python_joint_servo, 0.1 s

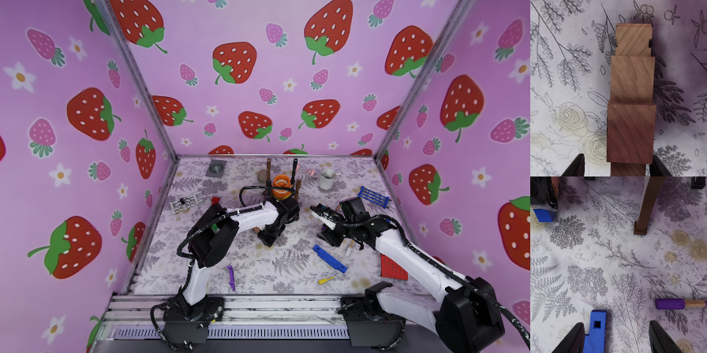R joints 21 64 40 -34 -17 -26, 242 -161 117, 36 45 -82, 78 -63 0, 49. L joints -49 116 81 -58 -7 -101, 249 43 34, 6 10 -99, 78 -63 -2, 49. Camera -124 55 882, 64 0 -77, 0 -100 -1
right.servo_j([0.362, 1.123, 0.695, -0.601, -0.303, -0.448])
right.gripper.move(0.049)
left.servo_j([-0.857, 2.020, 1.421, -1.015, -0.127, -1.758])
left.gripper.move(0.049)

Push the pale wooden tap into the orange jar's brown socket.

right.gripper.move(0.050)
left.servo_j([-0.851, 2.030, 1.400, -0.960, -0.130, -1.752])
